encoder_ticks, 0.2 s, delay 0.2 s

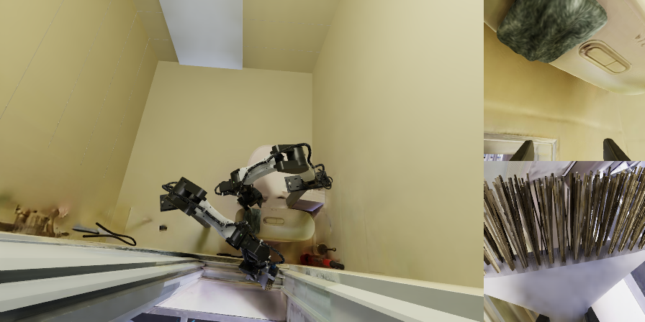R joints 47 108 64 -2 27 -15, 379 -13 98, 75 15 -64, 55 -67 49, 21. L joints -89 115 68 -60 -33 58, 98 29 31, 53 25 -81, -47 88 -4, 50. Camera 296 -63 1189, -36 5 -93, 15 99 0
2581,3274,2777,2023,2351,1879,21,1040,3352,2826,1366,1678,2709,50

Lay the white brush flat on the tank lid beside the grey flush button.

2580,3298,2760,2064,2355,1888,0,1039,3365,2836,1347,1654,2722,50
